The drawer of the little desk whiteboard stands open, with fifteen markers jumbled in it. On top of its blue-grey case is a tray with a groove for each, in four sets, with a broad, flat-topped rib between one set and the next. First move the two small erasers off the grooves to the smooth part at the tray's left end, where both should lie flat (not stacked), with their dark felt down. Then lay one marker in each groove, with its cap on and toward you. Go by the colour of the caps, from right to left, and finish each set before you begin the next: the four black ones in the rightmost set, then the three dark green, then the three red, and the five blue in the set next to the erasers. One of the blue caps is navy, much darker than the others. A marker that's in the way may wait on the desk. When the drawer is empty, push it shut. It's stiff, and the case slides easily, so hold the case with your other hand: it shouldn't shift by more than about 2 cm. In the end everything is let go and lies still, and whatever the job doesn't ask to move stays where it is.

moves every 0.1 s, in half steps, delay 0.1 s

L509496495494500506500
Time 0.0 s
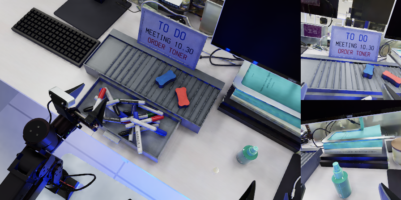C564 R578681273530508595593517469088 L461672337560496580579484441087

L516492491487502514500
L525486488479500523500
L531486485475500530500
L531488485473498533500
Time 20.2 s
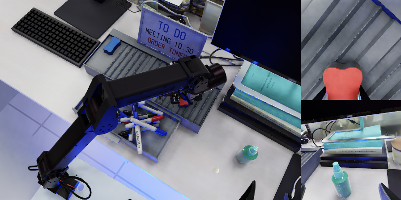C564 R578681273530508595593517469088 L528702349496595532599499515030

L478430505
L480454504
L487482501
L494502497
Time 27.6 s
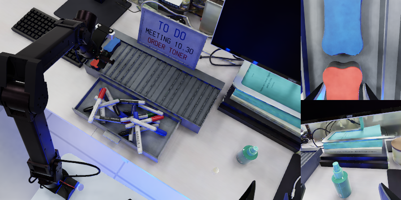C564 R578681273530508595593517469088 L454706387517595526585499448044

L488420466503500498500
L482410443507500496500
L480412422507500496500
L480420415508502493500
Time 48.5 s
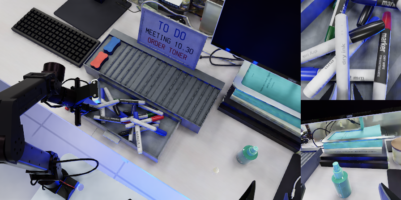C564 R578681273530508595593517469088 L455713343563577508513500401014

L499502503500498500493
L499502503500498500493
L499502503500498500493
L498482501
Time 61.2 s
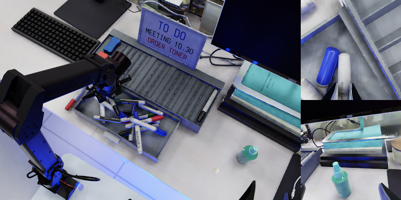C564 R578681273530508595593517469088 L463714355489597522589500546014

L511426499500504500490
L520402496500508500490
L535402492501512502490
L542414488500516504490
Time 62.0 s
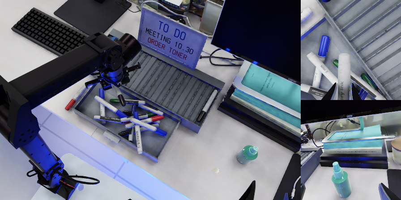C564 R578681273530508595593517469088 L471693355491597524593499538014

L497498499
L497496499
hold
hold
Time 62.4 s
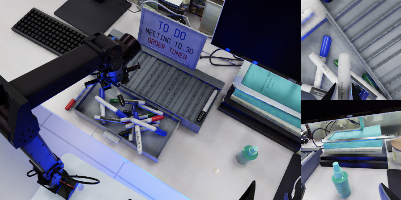C564 R578681273530508595593517469088 L471693355490597524593500538014

hold
hold
L530500500502510499490
L558500498504520500490
L578504496504526500490
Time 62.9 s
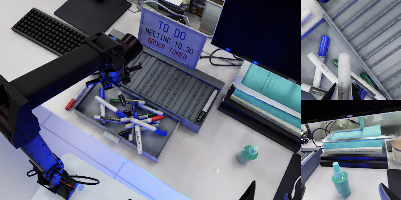C564 R578681273530508595593517469088 L475692354492596526595499532014

L579506498505526502490
L578504500505526502490
L554504502505518502490
L553504500504518500490
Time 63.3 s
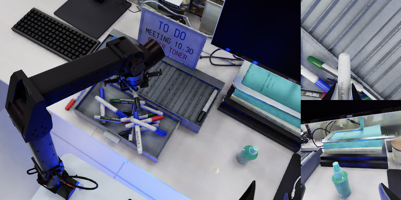C564 R578681273530508595593517469088 L489693353496595529599499516014

L564504501505522502490
L581504498504528500490
L555504499504518500490
L553504500504518500490
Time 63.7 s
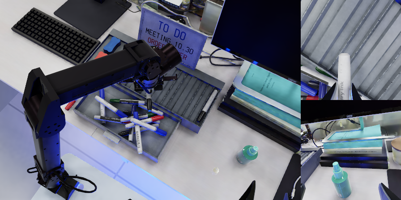C564 R578681273530508595593517469088 L501693353500595532600499502014

L564504501505522502490
L580506497504528500490
L555504497504520500490
L554502498504520500490
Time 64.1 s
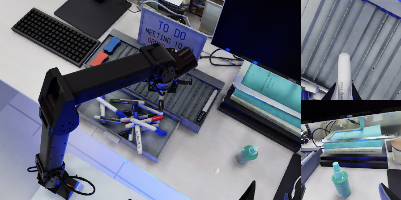C564 R578681273530508595593517469088 L512694353504594534599500488014

L566502500506522499490
L579504495506528499490
L555504497503520498490
L555502499503520498490
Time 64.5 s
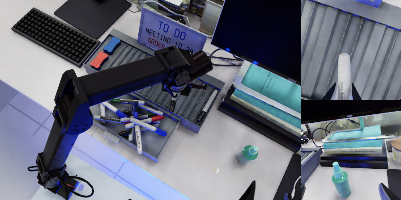C564 R578681273530508595593517469088 L524694352510593536597500474014

L566502500503522498490
L581506494504528500490
L554508491503520501490
L553510493502520499490
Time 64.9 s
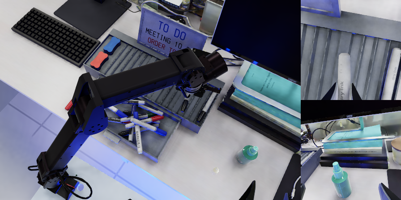C564 R578681273530508595593517469088 L536695352516591538592500461014

L560510497503522496490
L565514494503524496490
L545510491499516498490
L527518494499510498490
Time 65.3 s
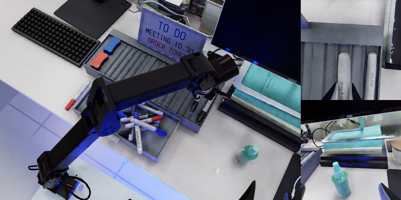C564 R578681273530508595593517469088 L546696352521590537587500451014

L512528498
L512532498
L515526498501504497490
L514522497
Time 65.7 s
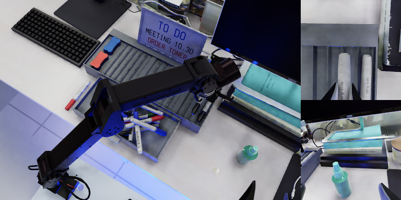C564 R578681273530508595593517469088 L547701352521590537586501449014

L510520497
L508518498
L507518501
L507516501
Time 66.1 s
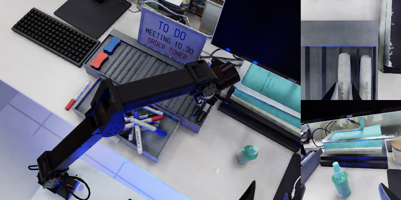C564 R578681273530508595593517469088 L547704351521591537585501448014

L507512501
L504506500498500497514
L505502502498500497506
L504502500
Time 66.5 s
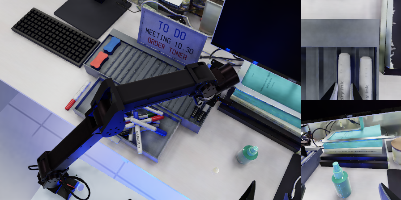C564 R578681273530508595593517469088 L548706351521591537585501448022

L504500500
L506500499
L504500500
hold
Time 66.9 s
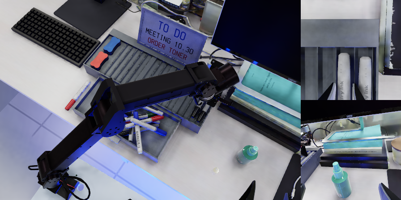C564 R578681273530508595593517469088 L548706351522591536585500448020

hold
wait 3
L494476494
L489452488500502500500
L459454488501518502509
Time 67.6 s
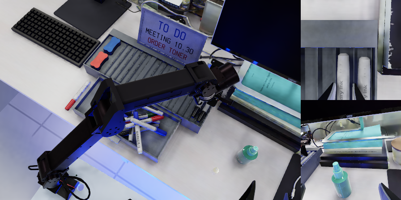C564 R578681273530508595593517469088 L547704351522591536585500448020

L436464492500532500509
L452480499502526499506
L455490505503528498500
L443498497502536499500
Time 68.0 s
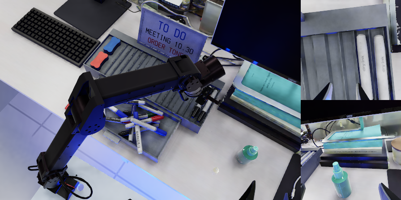C564 R578681273530508595593517469088 L537700350526591532576501435028

L455494497502530499500
L456488504503530498500
L443496497502536499500
L453496498500528500500
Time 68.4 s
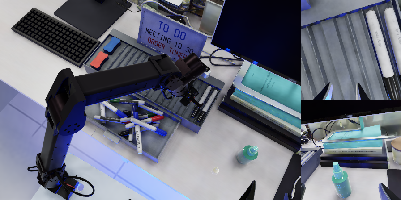C564 R578681273530508595593517469088 L525700349532592525562500422028

L454492503502530499500
L445496496502536499500
L453496494500530500500
L452496499502530499500
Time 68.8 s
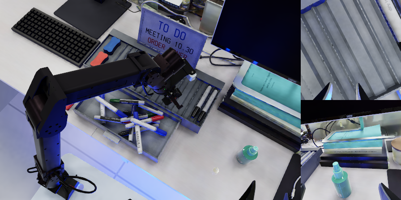C564 R578681273530508595593517469088 L515699350535592520549500413028

L442498494500538500500
L452498497500530500500
L451498495500532500500
L441502489498538501500
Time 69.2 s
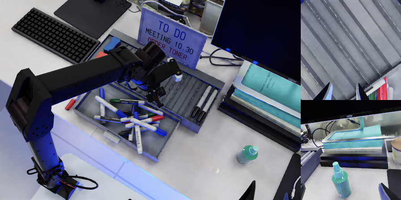C564 R578681273530508595593517469088 L506699350538592513532500405028

L450498493498530501500
L448498492501532502500
L439500488500538500500
L449500490498530501500
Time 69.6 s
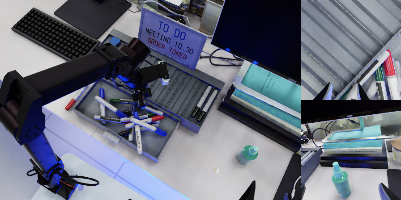C564 R578681273530508595593517469088 L494699350539592506514501401028

L453500489498530501500
L454500487497532499500
L449500490498528501500
L459500488498526501500
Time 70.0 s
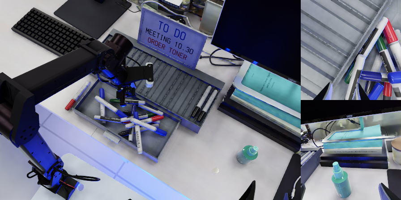C564 R578681273530508595593517469088 L485699351538592500499501400028

L468500488497524499500
L474500489497520499500
L480500488496516497500
L487498489496512497500
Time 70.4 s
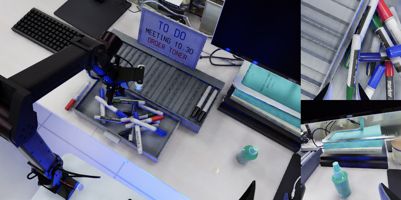C564 R578681273530508595593517469088 L479699351537593496488501401028

L489498488496510497500
L487498489497510499500
L485498490497510499500
L485498490496510497500
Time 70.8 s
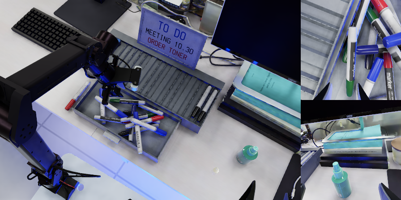C564 R578681273530508595593517469088 L477699350536593494482501402028

L490498490496508497500
L499498489496506497500
L501498490
L503498489
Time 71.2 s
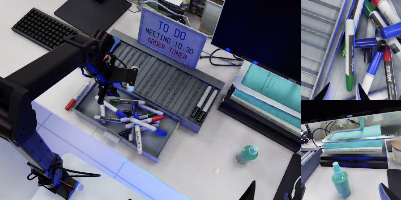C564 R578681273530508595593517469088 L475699350536593494480501402028

L504498491
L504498491
L502498492
L502498495
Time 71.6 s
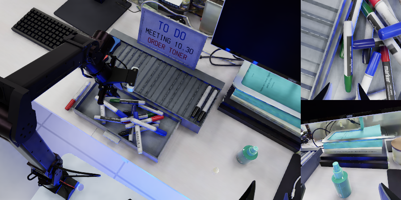C564 R578681273530508595593517469088 L475699350537593492479500402028

hold
hold
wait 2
L508520498
L517540497
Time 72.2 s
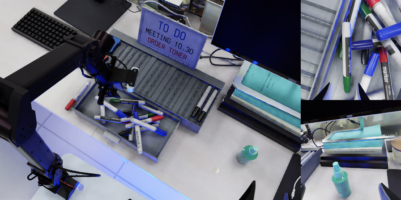C564 R578681273530508595593517469088 L476700349537592491478500402028

L522552499
L523554504
L519544505
L515536506
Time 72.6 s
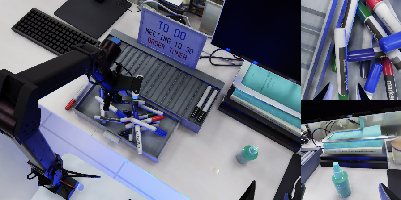C564 R578681273530508595593517469088 L480709347538592490477499403028

L510528506
L507524505
L503514505502498503478
L498508505502498503478
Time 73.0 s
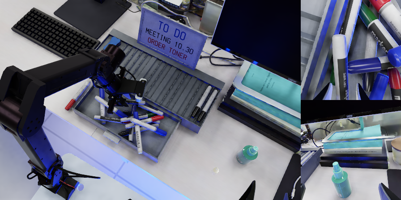C564 R578681273530508595593517469088 L482713347538592491477500403018

L497506506502498503488
L497504506501498502493
L497504506501498502493
L498504505501498502493
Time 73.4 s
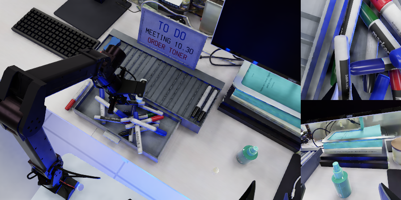C564 R578681273530508595593517469088 L482713347538592491477500403014

L498484505
L497466504
L505432493499492503490
L512406484499486503490
L525408470500478504490
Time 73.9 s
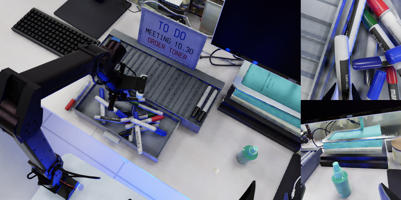C564 R578681273530508595593517469088 L482705348537593493480500402014

L529424461498470508490
L517458472497478506490
L502482492497486504490
L496498500499494503490
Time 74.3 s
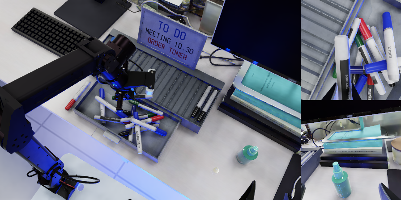C564 R578681273530508595593517469088 L487693343534594497492500400014

hold
hold
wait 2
L510496490501490502490
L522494478499482503490
